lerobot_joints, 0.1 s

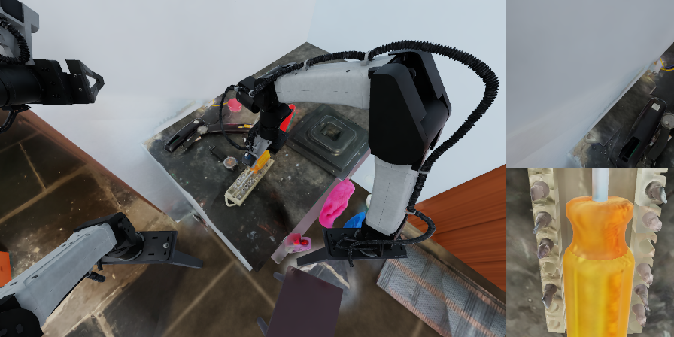R joints 43 116 87 -62 0 -101, 274 -55 58, -1 -1 -100, 58 81 -1, 45. L joints 17 50 65 -49 15 11, 268 347 320, 84 -1 -54, -3 -100 -1, 94. Camera -78 2 565, 50 -2 -87, -2 -100 1
{"right_j1.pos": 42.9, "right_j2.pos": 115.9, "right_j3.pos": 86.9, "right_j4.pos": -62.0, "right_j5.pos": -0.2, "right_j6.pos": -101.4, "right_grip.pos": 48, "left_j1.pos": 17.3, "left_j2.pos": 50.3, "left_j3.pos": 65.2, "left_j4.pos": -49.2, "left_j5.pos": 15.3, "left_j6.pos": 11.1, "left_grip.pos": 100}

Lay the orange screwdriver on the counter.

{"right_j1.pos": 42.4, "right_j2.pos": 117.1, "right_j3.pos": 85.1, "right_j4.pos": -58.9, "right_j5.pos": -0.5, "right_j6.pos": -101.2, "right_grip.pos": 47, "left_j1.pos": 17.3, "left_j2.pos": 50.3, "left_j3.pos": 65.2, "left_j4.pos": -49.2, "left_j5.pos": 15.3, "left_j6.pos": 11.1, "left_grip.pos": 100}
